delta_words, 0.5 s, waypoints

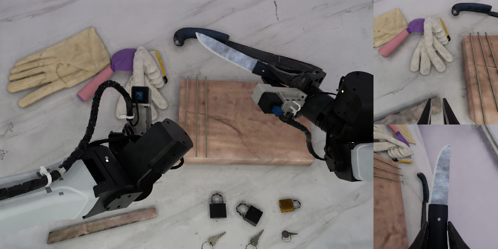R 176 583 401, -63 19 75, 26 -86 44, 26. L -75 624 294, -3 65 76, 100 5 0, 14. Camera 723, 2 90 44, 100 -2 0

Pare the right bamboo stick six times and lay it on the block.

R left 6 down 29 near 33 tipnear 22 cw 12 tipleft 12 close 26 L left 18 up 9 near 4 tipaway 1 cw 1 tipright 2 open 1
